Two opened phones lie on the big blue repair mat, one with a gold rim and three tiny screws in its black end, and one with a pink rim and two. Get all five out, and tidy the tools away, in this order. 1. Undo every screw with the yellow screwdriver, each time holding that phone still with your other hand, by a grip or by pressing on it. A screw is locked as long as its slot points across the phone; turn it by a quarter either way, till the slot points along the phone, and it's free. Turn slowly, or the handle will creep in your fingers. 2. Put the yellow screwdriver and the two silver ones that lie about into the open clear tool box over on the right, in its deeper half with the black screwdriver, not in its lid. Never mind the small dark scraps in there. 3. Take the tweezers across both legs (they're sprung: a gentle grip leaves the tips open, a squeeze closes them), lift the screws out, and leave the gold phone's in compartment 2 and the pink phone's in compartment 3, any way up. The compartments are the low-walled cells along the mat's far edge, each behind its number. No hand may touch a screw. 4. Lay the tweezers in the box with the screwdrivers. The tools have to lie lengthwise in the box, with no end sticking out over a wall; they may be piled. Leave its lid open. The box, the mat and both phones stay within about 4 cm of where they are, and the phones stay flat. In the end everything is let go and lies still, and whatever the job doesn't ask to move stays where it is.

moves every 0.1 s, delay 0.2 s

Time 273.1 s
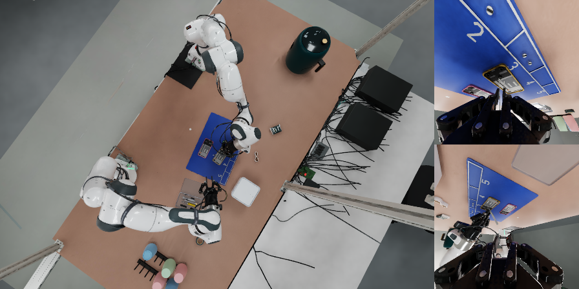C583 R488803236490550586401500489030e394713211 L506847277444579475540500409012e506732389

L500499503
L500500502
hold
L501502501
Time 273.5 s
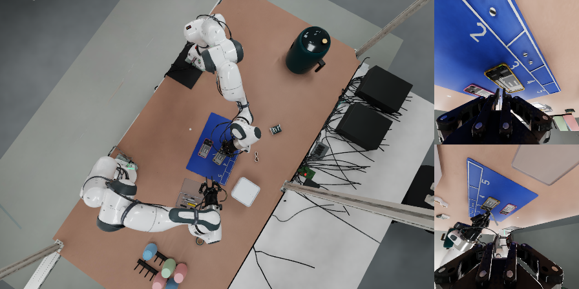C583 R488803236490550586401500489030e394713211 L506846278444579475540500408012e506731390

L501502501
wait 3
L502501500
L504502501
L505502501
L506503502
L505503502
L505503502
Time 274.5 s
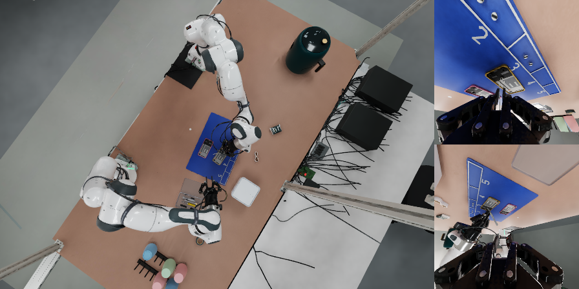C583 R488803236490550586401500489030e394713211 L507846279444579475540500408012e506731390

L503503501
L501502500
L500502500
L500502500
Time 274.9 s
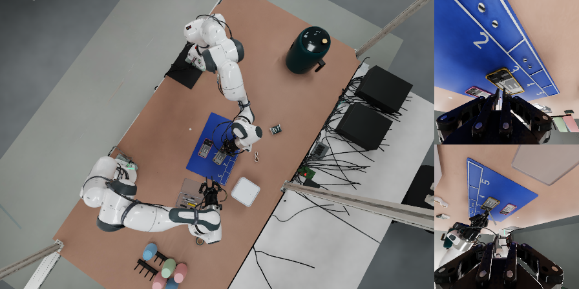C583 R488803236490550586401500489030e394713211 L509847279444579475541500409012e507731390

L500502500
L500502500
L500502500
L499502500
L499502500
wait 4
L499501499501500500494
L499501499501500500494
L499501499501500500494
hold
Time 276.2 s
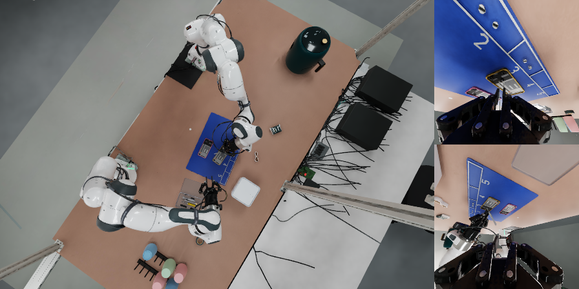C583 R488803236490550586401500489030e394713211 L509847280444579475540500408010e507731390

hold
hold
hold
hold
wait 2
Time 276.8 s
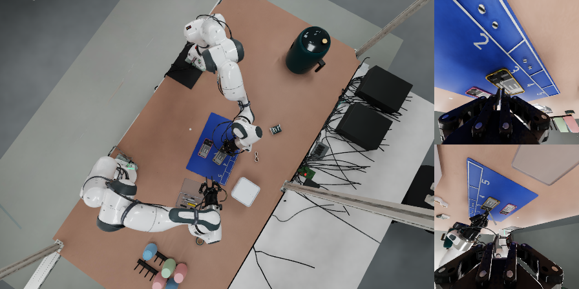C583 R488803236490550586401500489030e394713211 L509847280444580476540500408008e507731390

hold
L501501498
L501501498
hold
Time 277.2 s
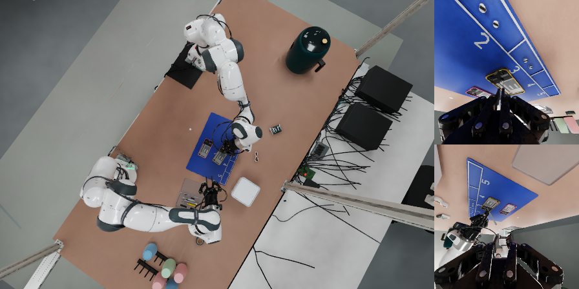C583 R488803236490550586401500489030e394713211 L509847280444580476540501408008e507731390

hold
hold
hold
L501500500
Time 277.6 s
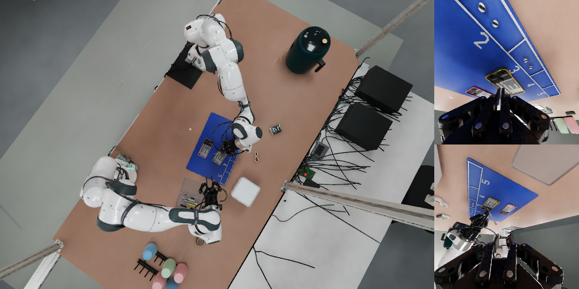C583 R488803236490550586401500489030e394713211 L509847280444580476540501408008e507731390

L501499501
L500498502
L500496503
L500494503
L500491503
L500487502
L500483501
L501477501
L500472500
L500475502
L499480503
L498486505
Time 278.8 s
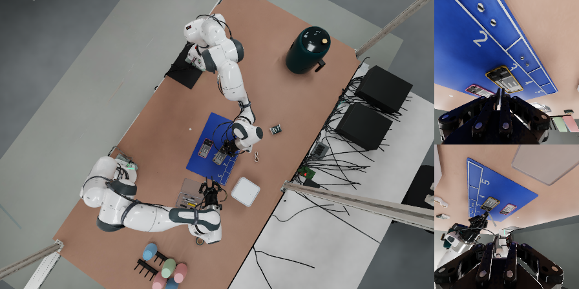C583 R488803236490550586401500489030e394713211 L509844278444580476540501408008e507730390

L498490505
L498491506
L498491506
L498491506
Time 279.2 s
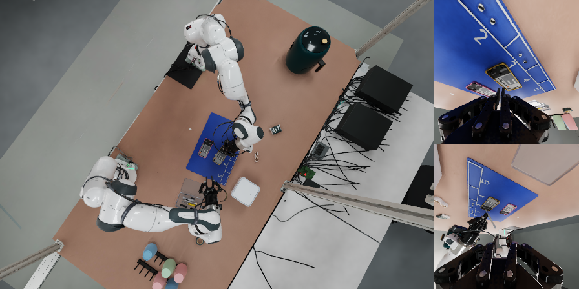C583 R488803236490550586401500489030e394713211 L509842278444580476540500408008e506729391

L498491506
L498491506
L498491506
L498493506
L499495505
L499498504
hold
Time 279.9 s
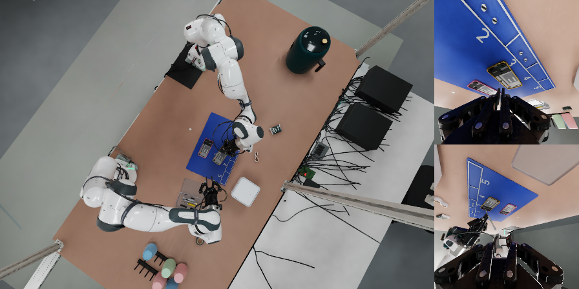C583 R488803236490550586401500489030e394713211 L509840279444580476540500408008e506728391

L500502500
L500503499
L500502499
L500502498
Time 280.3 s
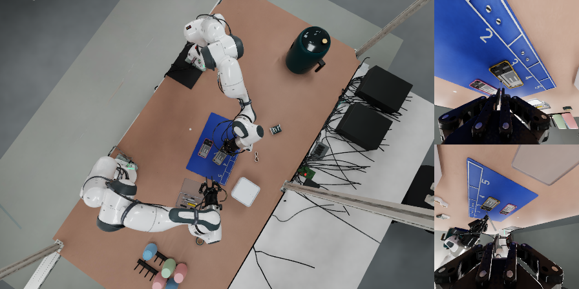C583 R488803236490550586401500489030e394713211 L509839280444580476540501408008e506726392

L500502498
L500502498
L501502498
L501502498
L501502498
L507499499500496499500
L513495501500492499500
L527493504500484498500
L538492507500478497500
L549494511499471499500
L556497514498467500500
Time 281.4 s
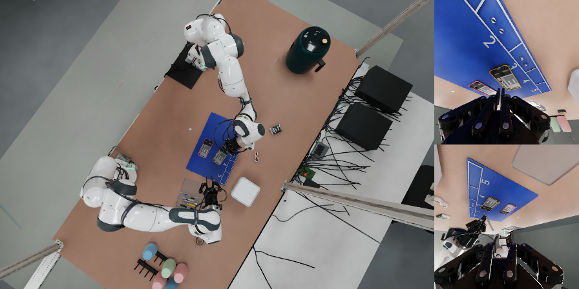C583 R488803236490550586401500489030e394713211 L514839281448581473548502412008e506725393

L553505515497467501500
L547511514497469502500
L529517509497475502500
L514520504497480502500
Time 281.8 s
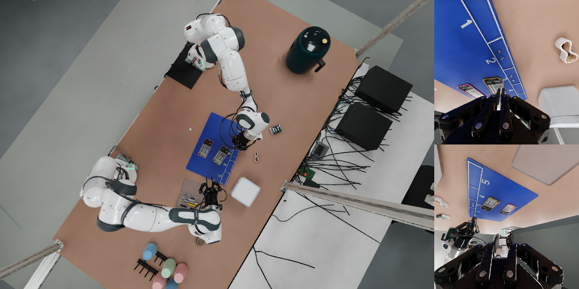C583 R488803236490550586401500489030e394713211 L530838284460581458572500431008e507719397

L504516498498488502500
L499512496498493501500
L501509494497496501500
L504509493497497500500
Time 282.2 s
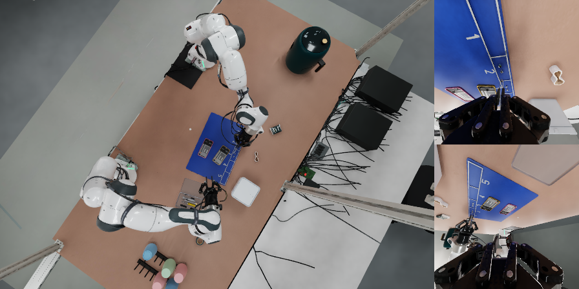C583 R488803236490550586401500489030e394713211 L535843287467581452583501445008e507719398

L504510493497497500500
L505510493497498500500
L504511492497498500500
L504511492497498500500
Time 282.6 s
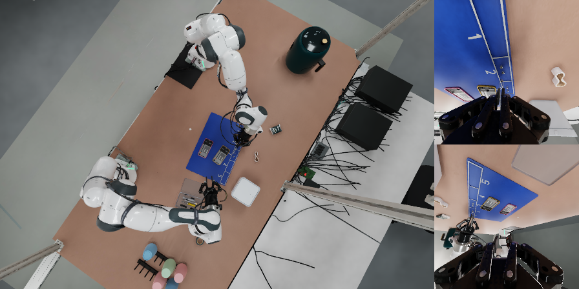C583 R488803236490550586401500489030e394713211 L535844288467581451584502446008e507719398

L505509492497498500500
L505508491497499499500
L505507491497499499500
L505506491497499499500
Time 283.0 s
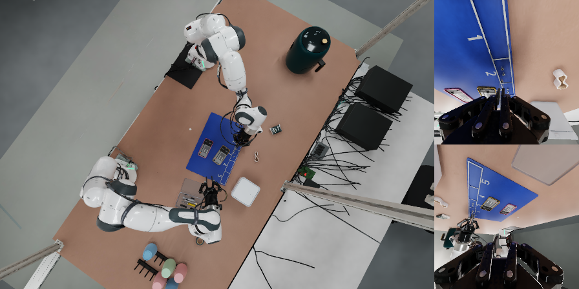C583 R488803236490550586401500489030e394713211 L534846288467581451584502446008e507719398

L505506491497499499500
L505506491497499499500
L505506491497499499500
L505506491497499499500
L504506491497499500500
L504505493
L504503494
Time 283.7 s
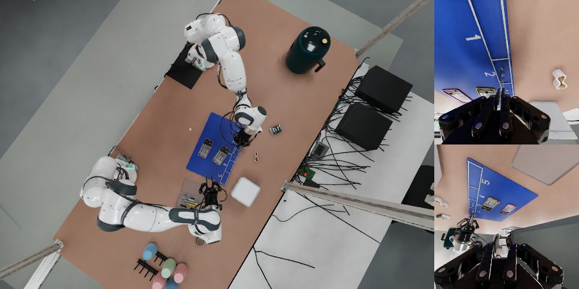C583 R488803236490550586401500489030e394713211 L535846287468581450585501447008e507720398

L503500495
L502499496
L501499496
L501499497
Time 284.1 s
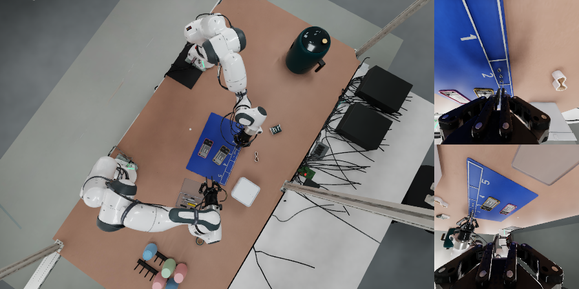C583 R488803236490550586401500489030e394713211 L535847287468580450585501447008e508721397

L501499497
L501499497
L501499497
L501499497
L501500497
L501500498
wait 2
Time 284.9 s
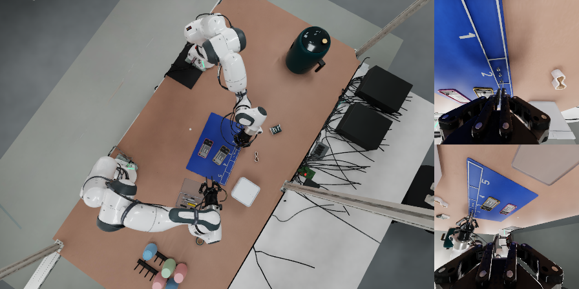C583 R488803236490550586401500489030e394713211 L536847286468580449585500447008e508721397

hold
hold
L500501499500500500505
L500501500500500500505
L500500500500500500505
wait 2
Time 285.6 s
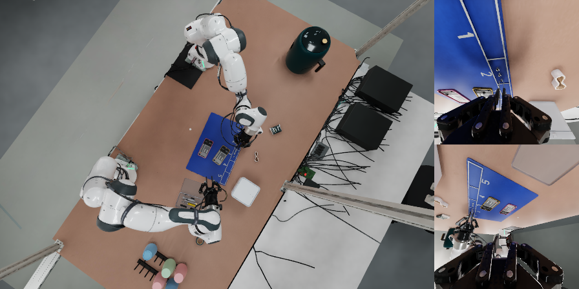C583 R488803236490550586401500489030e394713211 L536847286468580449585500447012e509721397

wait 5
L500498500
L500496500
L500492500
L500489501
R501501502497501502500 L499482502
R502501504493502503500 L499477503
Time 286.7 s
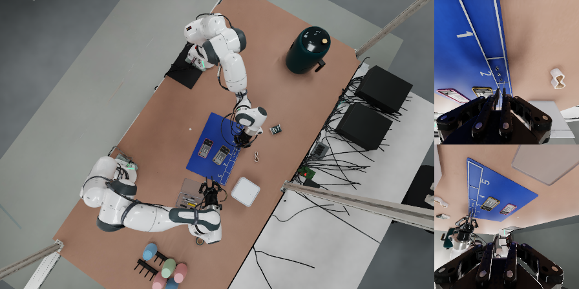C583 R488803236490550586401500489030e394713211 L536847285468579448585500447012e509721397

R504502509486505506500 L493476503502500499500
R505504514479507508500 L487478504505500499500
R504504520473509509500 L475478505509500497500
R503503523468511510500 L465478505513500495500
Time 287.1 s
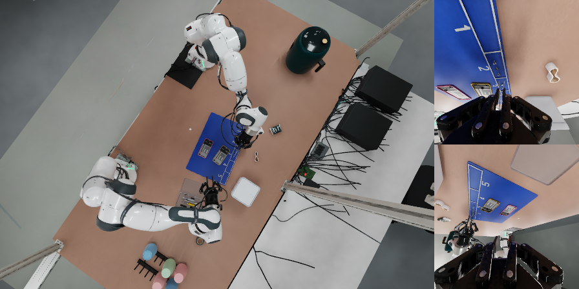C583 R489803237491554583400496492030e393712213 L536842283469579447585498448012e507720398

R502503522466514509500 L456474505516500492500
R501503520466515509500 L451469504517499491500
R501504518467517507500 L453469505516499490500
R501505516467518506500 L457470507515499491500
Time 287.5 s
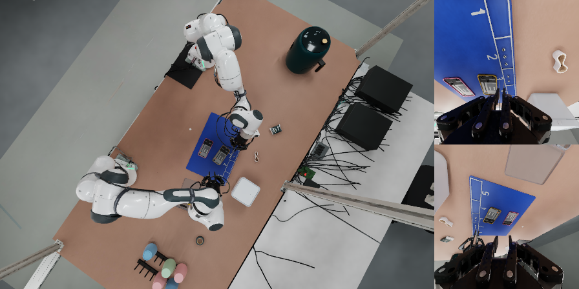C583 R492804244492576564401485505030e389705222 L527837280472585455585500447012e501717398

R503506514467519504500 L467476511514499493500
R504505514468519503500 L476481513513499494500
R505504514471518501500 L487486512511499495500
R505503512474516499500 L492489510509499496500
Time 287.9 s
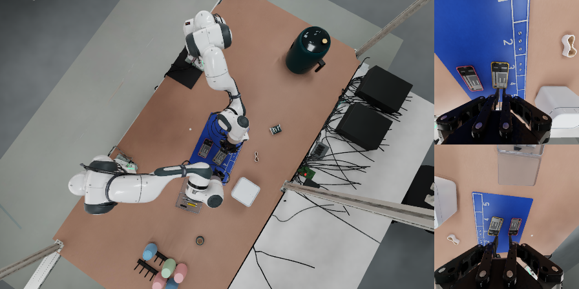C583 R493805250495593536405484528030e383700232 L513829278479592466585499447012e490713399

R505503508479514498500 L498492510507499497500
R504502505482512498500 L501494510506499498500
R504501501486509498500 L502496510505498498500
R504501499489507498500 L503496510504498498500
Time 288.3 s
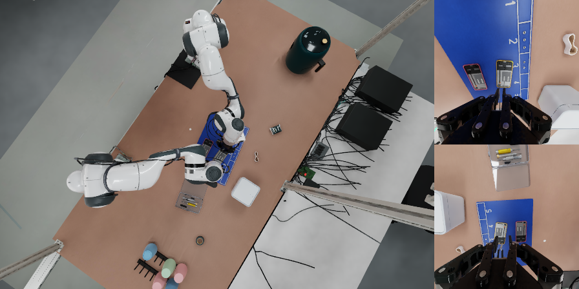C583 R494806256497599511411493545030e382699238 L509826278482594470584500446012e487712399

R504500498493504498500 L502496510504499498500
R504500497496503498500 L502496510504499498500
R504500497497502498500 L502496510504499498500
R504500497497501499500 L502496510504499498500
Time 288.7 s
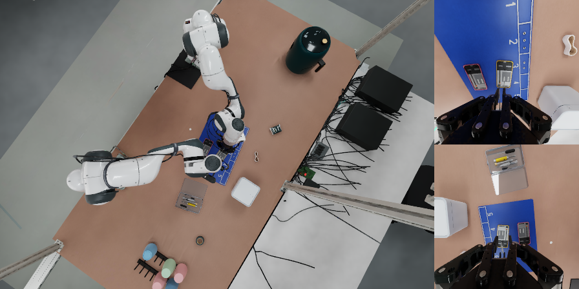C583 R494806257498600503414497551030e381699241 L509826278482594471585500447012e487712399

R503500498497501499500 L502496510504499498500
R503500498 L502496510504499498500
R503500499 L500496508504499498500
R503500499 L499496506
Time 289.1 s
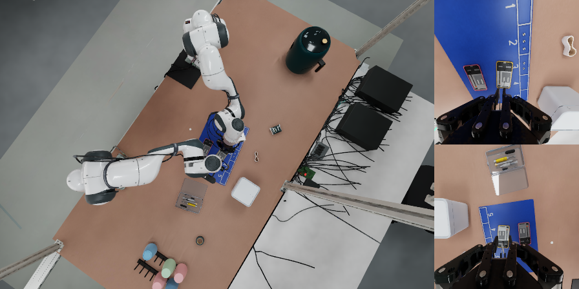C583 R495806256499600502414498552030e381699241 L510826279483594472585500447012e487712399

R503500499 L499497504
R503500499 L499499503
R503500499 L500500503
R503500500 L500500503
